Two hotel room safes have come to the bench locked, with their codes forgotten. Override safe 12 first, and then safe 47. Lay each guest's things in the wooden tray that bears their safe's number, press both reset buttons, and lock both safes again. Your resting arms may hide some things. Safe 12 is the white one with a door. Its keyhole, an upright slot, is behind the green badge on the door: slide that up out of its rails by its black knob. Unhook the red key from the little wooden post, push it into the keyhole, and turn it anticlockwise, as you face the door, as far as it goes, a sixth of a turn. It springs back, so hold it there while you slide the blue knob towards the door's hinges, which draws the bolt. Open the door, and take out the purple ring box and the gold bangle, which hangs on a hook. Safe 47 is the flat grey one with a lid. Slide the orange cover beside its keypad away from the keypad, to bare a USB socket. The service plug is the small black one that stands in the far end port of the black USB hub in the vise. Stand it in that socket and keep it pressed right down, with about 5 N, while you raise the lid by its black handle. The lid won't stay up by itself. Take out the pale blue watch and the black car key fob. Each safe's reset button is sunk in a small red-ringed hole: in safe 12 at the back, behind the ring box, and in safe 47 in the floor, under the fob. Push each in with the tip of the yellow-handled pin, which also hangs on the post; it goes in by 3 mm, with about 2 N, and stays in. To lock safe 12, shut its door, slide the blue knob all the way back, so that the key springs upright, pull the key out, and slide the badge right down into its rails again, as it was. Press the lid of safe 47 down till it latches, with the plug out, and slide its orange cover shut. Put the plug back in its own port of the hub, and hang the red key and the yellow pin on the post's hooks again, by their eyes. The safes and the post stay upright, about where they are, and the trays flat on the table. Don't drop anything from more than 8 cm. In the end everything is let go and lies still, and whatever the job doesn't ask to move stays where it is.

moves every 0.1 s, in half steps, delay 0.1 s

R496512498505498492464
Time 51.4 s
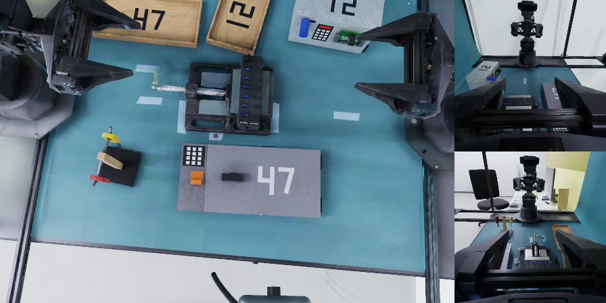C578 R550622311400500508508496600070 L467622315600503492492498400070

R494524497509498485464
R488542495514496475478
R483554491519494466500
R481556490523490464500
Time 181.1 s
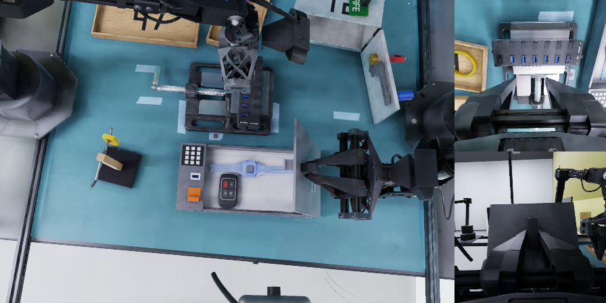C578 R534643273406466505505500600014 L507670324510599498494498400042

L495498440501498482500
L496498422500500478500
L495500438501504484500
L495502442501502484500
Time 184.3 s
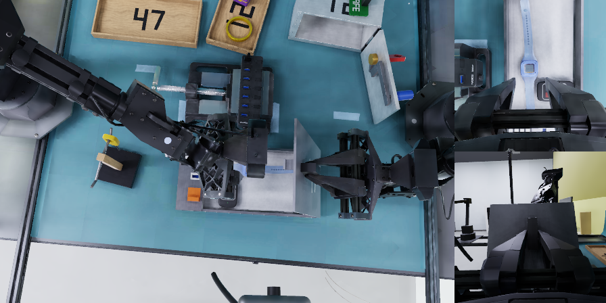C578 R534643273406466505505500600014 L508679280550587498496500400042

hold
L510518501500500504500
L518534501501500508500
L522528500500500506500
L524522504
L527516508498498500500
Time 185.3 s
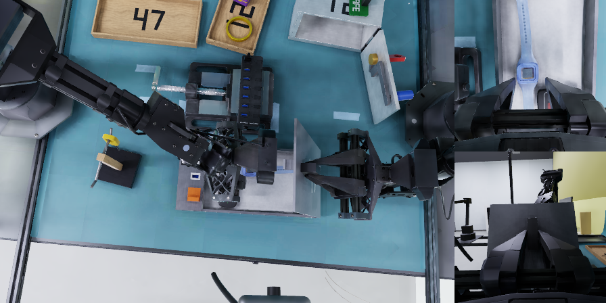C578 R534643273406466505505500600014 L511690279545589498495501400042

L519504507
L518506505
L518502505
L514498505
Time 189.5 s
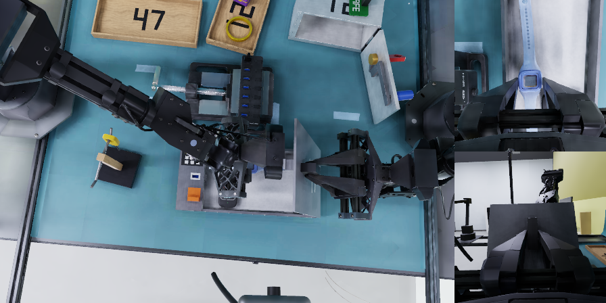C578 R534643273406466505505500600014 L513687281544590499496501400034

L466434507
L445440521
L439454541
L442466555
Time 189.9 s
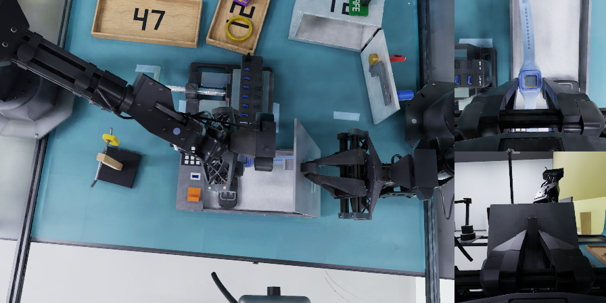C578 R534643273406466505505500600014 L508678284545589498495501400034

L447474563
L447478563
L447480561
L445482561
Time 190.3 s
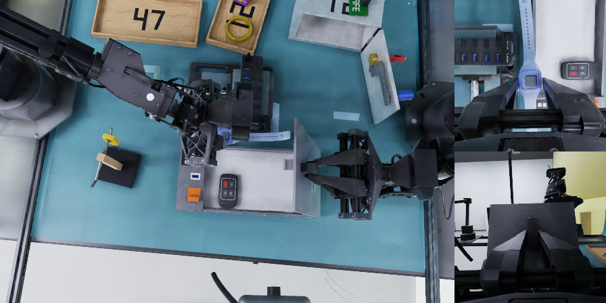C578 R534643273406466505505500600014 L499673295546589498495501400034

L461488539
L461490541
L454492546
L449490560
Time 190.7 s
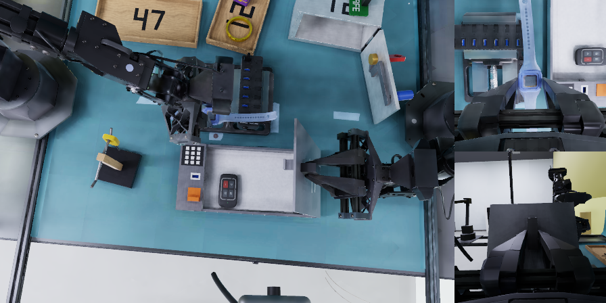C578 R534643273406466505505500600014 L492670304546589498495501400033

L464496545
L463502541
L454506546
L449504560500498502490
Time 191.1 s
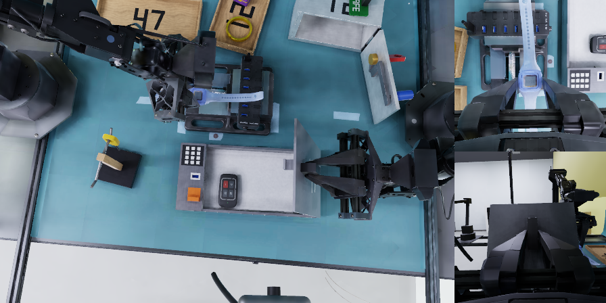C578 R534643273406466505505500600014 L486669314546589498494501400033

L464506545
L461512541
L456514546
L449516560
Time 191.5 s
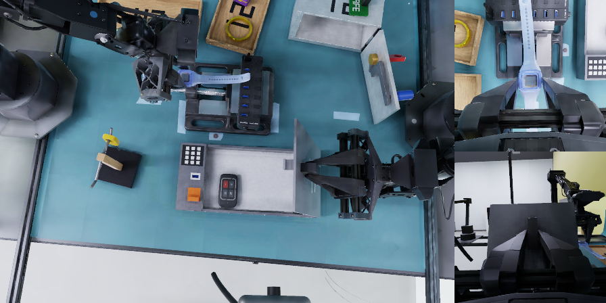C578 R534643273406466505505500600014 L479669324546589499495502400033

L463514543
L463516541496496502490
L457516544
L451516562
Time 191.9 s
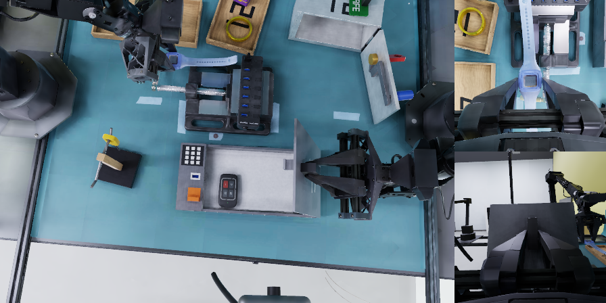C578 R534643273406466505505500600014 L473669333547588500495502400033

L463516541496494504490
L465516537494494504490
L459518539
L449518558
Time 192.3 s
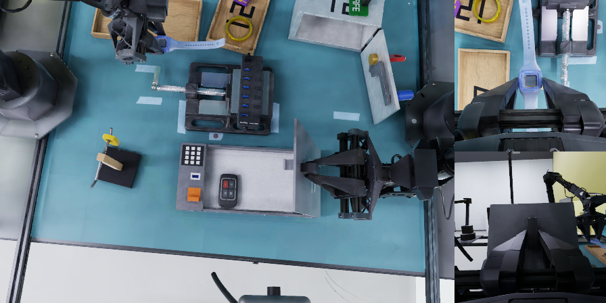C578 R534643273406466505505500600014 L467670343546589500496502400033

L465516539496494502490
L467520535494496502490
L465526539
L458530554494496502490
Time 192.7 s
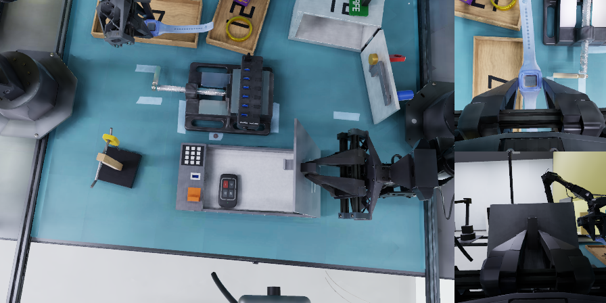C578 R534643273406466505505500600014 L461671353547588501496503400033

L460542555494494502490
L464550551492496503490
L471548540492496503490
L477544534492496503490
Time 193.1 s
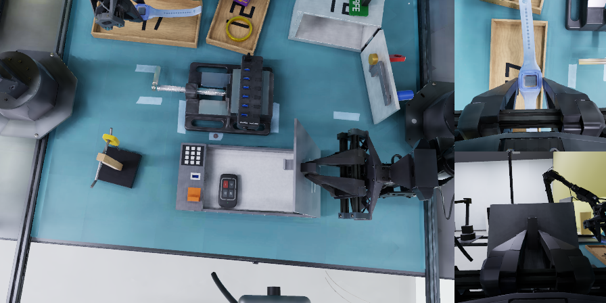C578 R534643273406466505505500600014 L454676365547588502497504400033

L484540527492498503490
L486536525494498502490
L492528523
L495522518
